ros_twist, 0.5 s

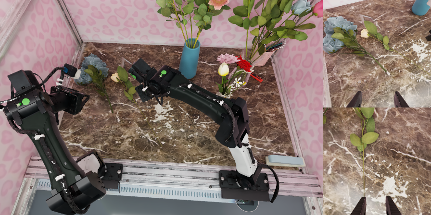R 306 117 173, 40 26 -88, 57 -82 2, 27. L 210 333 280, 65 -25 -71, -34 -94 1, 42. Camera -122 28 871, 46 3 -89, 6 -100 0

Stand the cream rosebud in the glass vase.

right_twist: {linear: {x: 0.019, y: 0.065, z: -0.093}, angular: {x: -0.05, y: 0.09, z: 0.03}}
right_gripper: {position: 0.025}
left_twist: {linear: {x: 0.000, y: 0.000, z: 0.000}, angular: {x: 0.00, y: 0.00, z: 0.00}}
left_gripper: {position: 0.042}
